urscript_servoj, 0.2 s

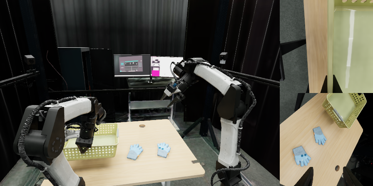R joints 19 97 118 -92 -37 -113, 279 -111 340, 6 66 -75, 65 54 53, 46. L joints -16 73 61 -79 -17 -107, 196 302 154, 7 28 -96, 100 -1 7, 4. Camera -410 127 614, 94 -14 -30, -15 -99 0
servoj([0.3249, 1.6858, 2.0564, -1.5986, -0.6493, -1.9716]) # right
rq_move(130) # right
servoj([-0.2864, 1.2662, 1.0634, -1.3816, -0.2893, -1.8665]) # left
rq_move(245) # left

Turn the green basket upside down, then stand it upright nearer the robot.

servoj([0.3262, 1.6993, 2.0629, -1.5852, -0.6408, -1.9746]) # right
rq_move(131) # right
servoj([-0.2864, 1.2662, 1.0635, -1.3809, -0.2893, -1.8638]) # left
rq_move(255) # left
